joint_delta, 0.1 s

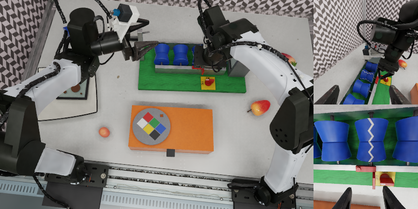R joints 30 119 102 -60 1 26, 397 -77 109, 20 11 -97, 7 -99 -10, 46. L joints -9 90 51 26 54 10, 392 104 260, 44 -89 -11, -90 -44 0, 70. Camera -11 50 799, 33 2 -94, 10 -99 1

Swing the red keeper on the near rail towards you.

R502495476531502501501 L500500500500500500499
